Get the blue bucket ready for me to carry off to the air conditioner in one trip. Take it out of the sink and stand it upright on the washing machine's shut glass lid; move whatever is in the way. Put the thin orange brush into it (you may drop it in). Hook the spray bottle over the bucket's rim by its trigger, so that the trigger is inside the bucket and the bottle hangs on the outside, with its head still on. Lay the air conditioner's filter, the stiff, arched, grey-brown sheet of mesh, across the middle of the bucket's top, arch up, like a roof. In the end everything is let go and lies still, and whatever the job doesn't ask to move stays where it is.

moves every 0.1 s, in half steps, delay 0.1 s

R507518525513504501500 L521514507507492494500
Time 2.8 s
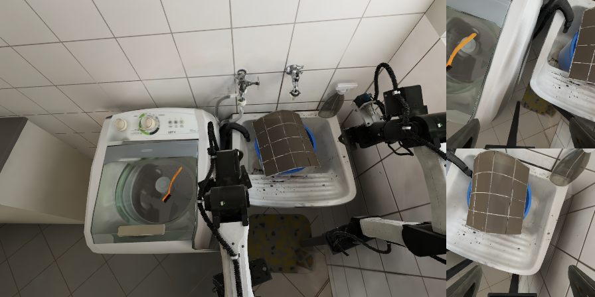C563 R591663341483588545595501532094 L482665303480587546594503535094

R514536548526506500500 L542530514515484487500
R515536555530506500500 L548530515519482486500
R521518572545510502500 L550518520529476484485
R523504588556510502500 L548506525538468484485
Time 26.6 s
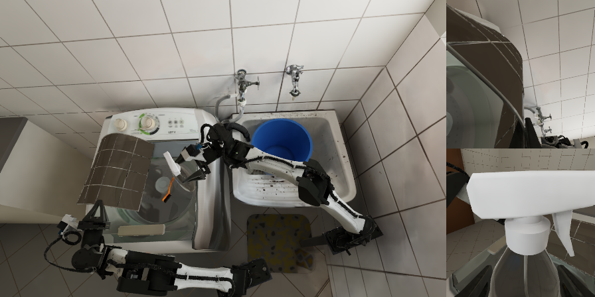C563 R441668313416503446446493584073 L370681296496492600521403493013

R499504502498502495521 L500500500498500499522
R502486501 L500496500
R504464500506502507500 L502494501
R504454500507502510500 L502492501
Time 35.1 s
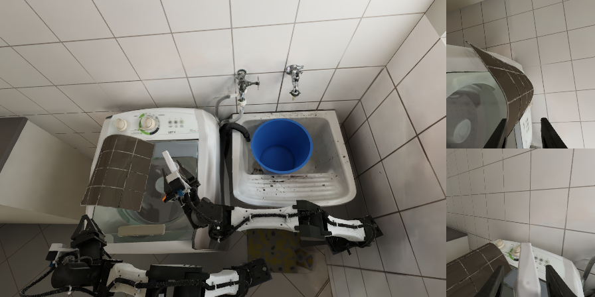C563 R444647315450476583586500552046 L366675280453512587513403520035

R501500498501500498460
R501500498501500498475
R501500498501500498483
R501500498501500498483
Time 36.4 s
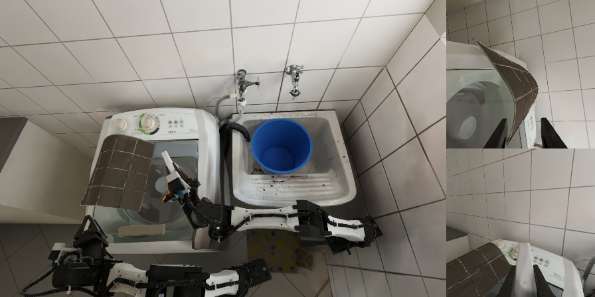C563 R443647314449478583585498552018 L367680280455518587513404526035

R573400528493506501490 L555462515474522524500
R598388536491508505490 L562452518475524528500
R588388534494508513490 L553448514482520525500
R597384533493508521490 L553452519482522525500
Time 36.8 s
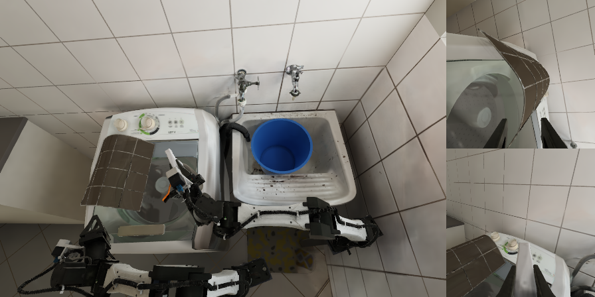C563 R449644318448485584586491551018 L372681280459526588522410537035

R602396531493508521490 L556456522481524524500
R612406534490508518490 L563458525478526525500
R593406527493508521490 L557456525484522521500
R598398530494508524490 L559454526484524521500
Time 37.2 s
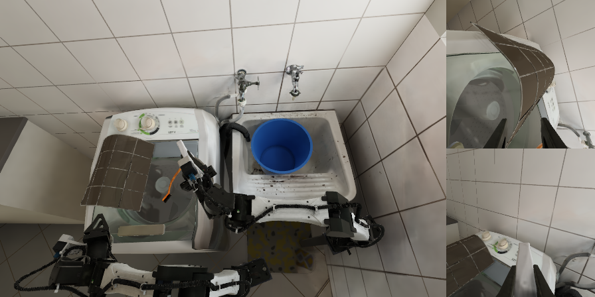C563 R459640322450489586587491549018 L377681281465532588531415543035

R605404529495508522490 L557456525483524523500
R617414532492508518490 L560458526480526526500
R596412525496508520490 L553462523486520522500
R598408525495506522490 L553464523483520523500
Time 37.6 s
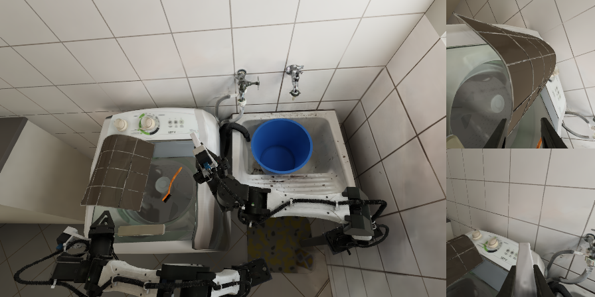C563 R470636327453492588588492546018 L382680284471536589542421545035

R601414524495506522490 L551464522482520525500
R612424527495506517490 L552464525480524526500
R594424524496506520490 L545462522485520524500
R595420522497504521490 L547464523485520524500
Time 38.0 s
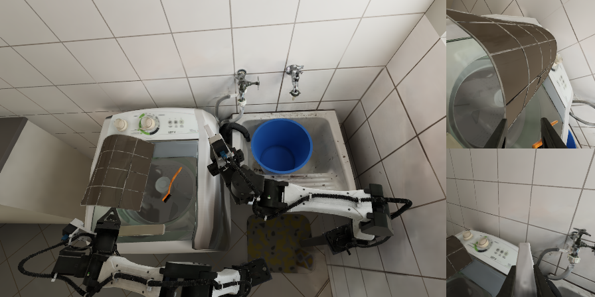C563 R482633331456495590590493543018 L386680286476540588553429547035

R599424519496504520490 L549470522483520523500
R610432522495504515490 L554470526480524526500
R592430518496504518490 L547464523486520522500
R595428517498504519490 L548466521486520522500
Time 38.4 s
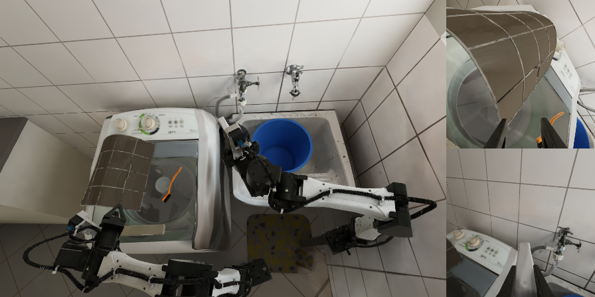C563 R493631335458498591591494542018 L390681289481546587562437547035

R598434516498504519490 L548468519483522523500
R609440519497506516490 L551468522482524525500
R592438514499506517490 L546466520486520522500
R593432512498504519490 L547472518487522520500
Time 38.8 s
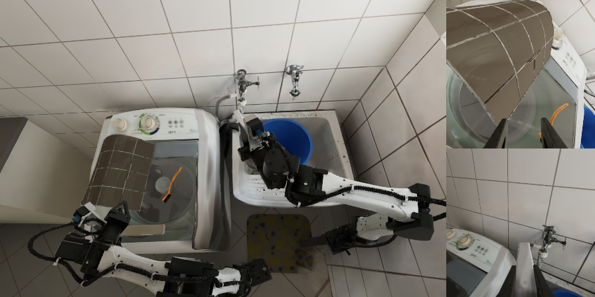C563 R504629339460501592592495540018 L394681291485550585571446545035

R596436511498504519490 L549474517486522522500
R610442518497506516490 L552472521485526524500
R593444512500506515490 L547474518488522519500
R593442508502504516490 L547472516487522520500
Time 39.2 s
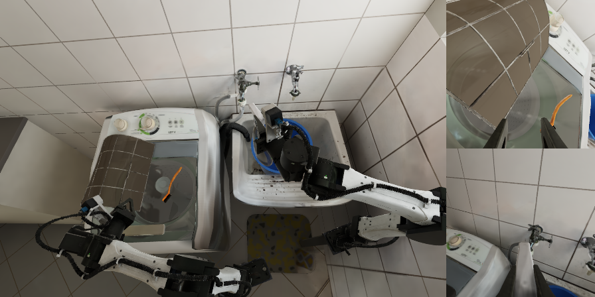C563 R515626343463503593593496537018 L398682294489555583579455540035

R593446506502504516490 L546474516487524520500
R606448511500506515490 L551478518486526522500
R589444506502506516490 L546476516490522518500
R590442500504504517490 L546480516488524517500
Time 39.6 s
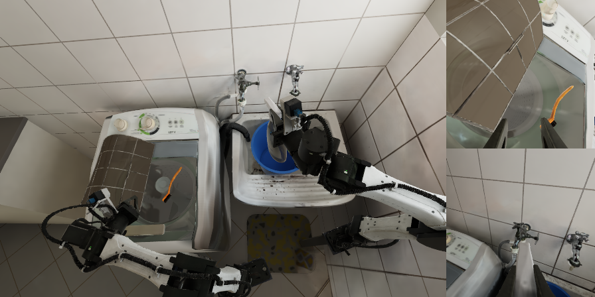C563 R527625347465506594594496535018 L401683296493559580587464534035

R592446499504504517490 L546478514488524519500
R608450503503506514490 L551478518486528522500
R590448500504506515490 L546484516489524515500
R586446492506504516490 L546484514489524515500
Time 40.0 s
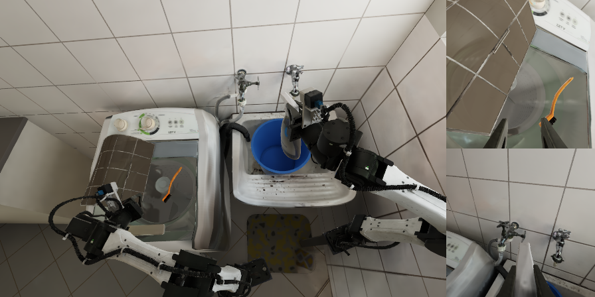C563 R539624350468508594595496532018 L405683298497563578593473526035

R587452490506502516490 L545484513488526517500
R603456495505506513490 L547488516486528518500
R585450491507506514490 L543488512490524513500
R582448483511504516490 L543492512488524512500
